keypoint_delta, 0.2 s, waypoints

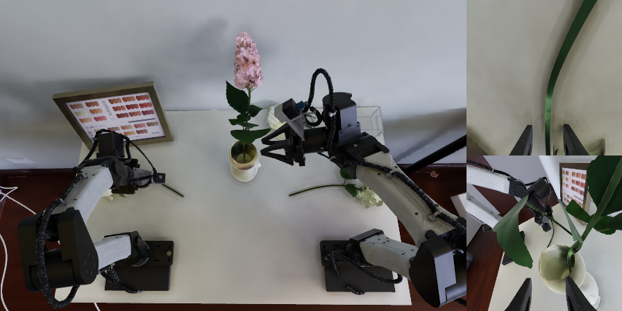R 50 676 249, -96 27 -1, 12 45 88, 35. L -356 894 228, -10 98 16, -5 15 -99, 31. Camera 910, -4 95 32, 100 4 0

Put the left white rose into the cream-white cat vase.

R500500500500498496500502504 L496479503517494445511515455
